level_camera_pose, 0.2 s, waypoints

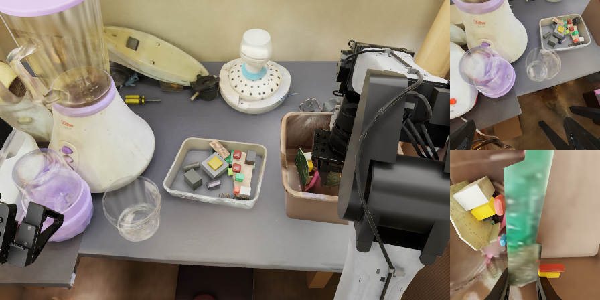R 189 596 402, -5 100 -7, 98 3 -20, 29. L -254 450 259, 23 76 60, 94 -2 -33, 94. Camera 665, 0 78 62, 100 0 0
R547649350495600493598503480029 L437612315523576560594498467094

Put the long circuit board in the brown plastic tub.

R550655350498600492598500481025 L437612315523576560594498467095
